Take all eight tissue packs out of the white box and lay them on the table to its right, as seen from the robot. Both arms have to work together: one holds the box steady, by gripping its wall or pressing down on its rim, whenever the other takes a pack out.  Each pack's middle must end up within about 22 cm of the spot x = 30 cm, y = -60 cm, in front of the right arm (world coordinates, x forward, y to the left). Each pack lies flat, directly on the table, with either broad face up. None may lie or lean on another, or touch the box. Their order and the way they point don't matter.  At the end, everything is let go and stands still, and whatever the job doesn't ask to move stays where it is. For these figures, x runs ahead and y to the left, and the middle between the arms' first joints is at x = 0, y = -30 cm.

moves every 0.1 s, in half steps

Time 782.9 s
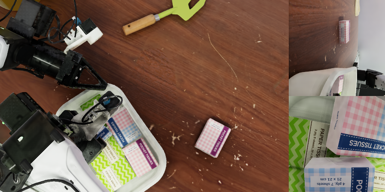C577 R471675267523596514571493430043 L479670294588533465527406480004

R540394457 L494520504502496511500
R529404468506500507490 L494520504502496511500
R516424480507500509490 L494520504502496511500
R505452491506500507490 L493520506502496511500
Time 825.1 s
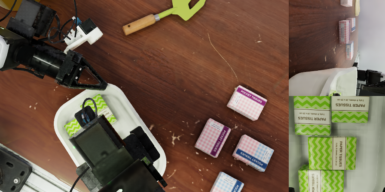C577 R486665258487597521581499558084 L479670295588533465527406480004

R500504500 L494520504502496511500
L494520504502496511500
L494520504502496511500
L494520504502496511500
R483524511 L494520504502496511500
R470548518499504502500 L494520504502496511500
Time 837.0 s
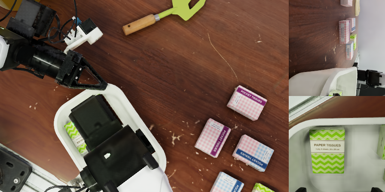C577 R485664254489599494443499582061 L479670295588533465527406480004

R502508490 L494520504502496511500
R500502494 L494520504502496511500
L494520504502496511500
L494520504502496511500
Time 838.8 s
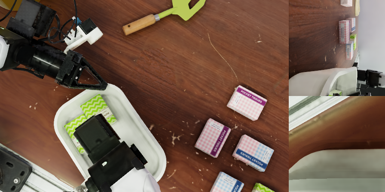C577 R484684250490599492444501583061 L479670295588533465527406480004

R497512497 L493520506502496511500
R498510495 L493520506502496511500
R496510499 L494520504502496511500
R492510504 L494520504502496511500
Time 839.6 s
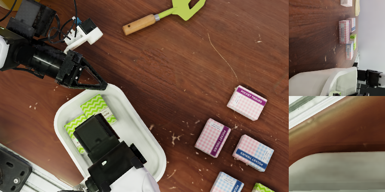C577 R484685250490599493445500583043 L479670295588533465527406480004

R498510499498502499484 L494520504502496511500
R498510499498502499488 L494520504502496511500
R498484499498500499488 L493520506502496511500
R498456499498500499488 L493520506502496511500
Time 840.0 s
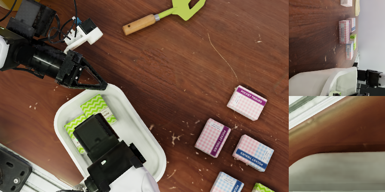C577 R484685250490599492445501583041 L479670295588533465527406480004

R499424497 L494520504502496511500
R500398500 L494520504502496511500
R504376495 L493520506502496511500
R511358489 L494520504502496511500
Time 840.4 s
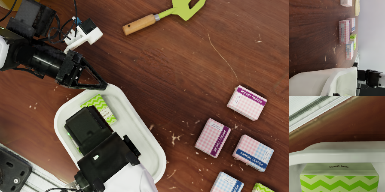C577 R483674251491599491445503583041 L479670295588533465527406480004

R511384487 L494520504502496511500
R512424485 L494520504502496511500
R515462484 L493520506502496511500
R511476489 L494520504502496511500
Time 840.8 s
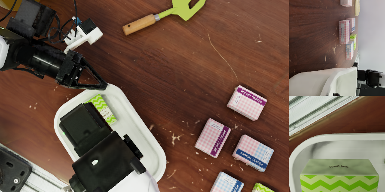C577 R483665250492599490445503583041 L479670295588533465527406480004

R504476495 L494520504502496511500
R503476499505502504490 L494520504502496511500
R500476500505502504490 L493520506502496511500
R499478502505502504490 L493520506502496511500
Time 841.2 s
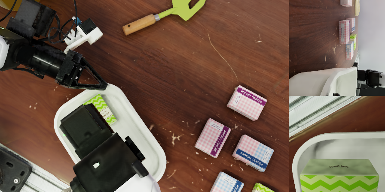C577 R484663249491599491445503583041 L479670295588533465527406480004

R499488502 L494520504502496511500
R499496504 L494520504502496511500
L493520506502496511500
R499500504 L493520506502496511500
R499500504 L494520504502496511500
L494520504502496511500
L494520504502496511500
L494520504502496511500
L494520504502496511500
R524500511502508501490 L493520506502496511500
R551500519500516500490 L494520504502496511500
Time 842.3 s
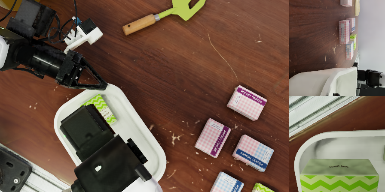C577 R484662249490599492445502584041 L479670295588533465527406480004

R573500523500524500490 L494520504502496511500
R588502522500528500490 L494520504502496511500
R587506520498526499490 L493520506502496511500
R583508518498526499490 L494520504502496511500
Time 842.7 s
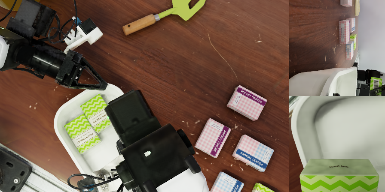C577 R497660254489599494459500591041 L479670295588533465527406480004

R582508520498526499490 L494520504502496511500
R585510517498526499490 L493520506502496511500
R580508515498524499490 L494520504502496511500
R580508515498524499490 L494520504502496511500
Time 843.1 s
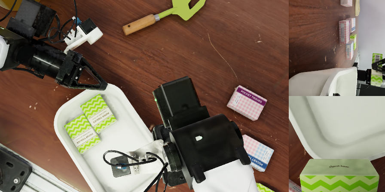C577 R512660259488599497477500597041 L479670295588533465527406480004

R581510518498522499490 L494520504502496511500
R580512515498522499490 L494520504502496511500
R582518516497522501490 L493520506502496511500
R580524515497522501490 L494520504502496511500
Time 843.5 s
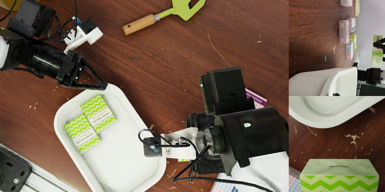C577 R526660263487599499493500600041 L479670295588533465527406480004

R578526514497520501490 L494520504502496511500
R575532516496520499490 L494520504502496511500
R575540516496520500490 L494520504502496511500
R573546517494520500490 L494520504502496511500
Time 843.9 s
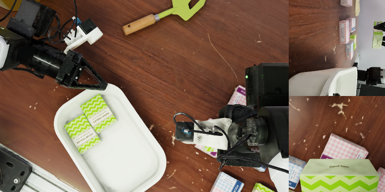C577 R539661267487599503508498600041 L479670295588533465527406480004

R577552518493522502490 L494520504502496511500
R576554520491522501490 L494520504502496511500
R575548522494520500490 L494520504502496511500
R576544526496520500490 L494520504502496511500
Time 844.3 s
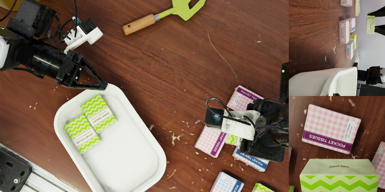C577 R552666269487599502522500598041 L479670295588533465527406480004

R579540530498522499490 L494520504502496511500
R577540529498522499490 L493520506502496511500
R577546527497524501490 L494520504502496511500
R578548525496524500490 L494520504502496511500
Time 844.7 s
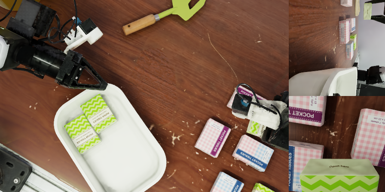C577 R565670274488599505535499594041 L479670295588533465527406480004

R576550524496524500490 L493520506502496511500
R564564522496522500490 L494520504502496511500
R555580519496520500490 L494520504502496511500
R540582513495514502490 L494520504502496511500
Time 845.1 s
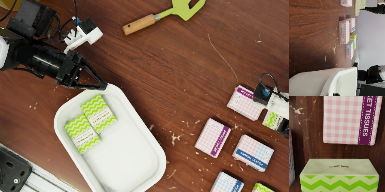C577 R575677277488599506545500589041 L479670295588533465527406480004

R527574508496508500490 L494520504502496511500
R514564503 L494520504502496511500
R504550500 L494520504502496511500
R501546492 L494520504502496511500
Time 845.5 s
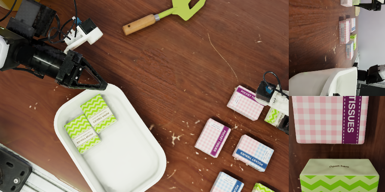C577 R578682279489599509548497588041 L479670295588533465527406480004

R499540487492502504522 L494520504502496511500
R497536484492502504522 L494520504502496511500
R496530483490500503515 L494520504502496511500
R497518484490500503500 L494520504502496511500
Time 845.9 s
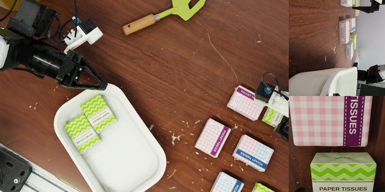C577 R578683279489599508548498588062 L479670295588533465527406480004

R496480488492502504500 L494520504502496511500
R494446487492504504500 L494520504502496511500
R468440488495520502500 L494520504502496511500
R441446486497532503500 L494520504502496511500
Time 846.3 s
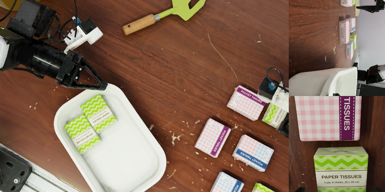C577 R577678279489599507552499585062 L479670295588533465527406480004

R418458480496544505500 L494520504502496511500
R402468482496550505500 L494520504502496511500
R406476484496554505500 L494520504502496511500
R412478488497558503500 L494520504502496511500
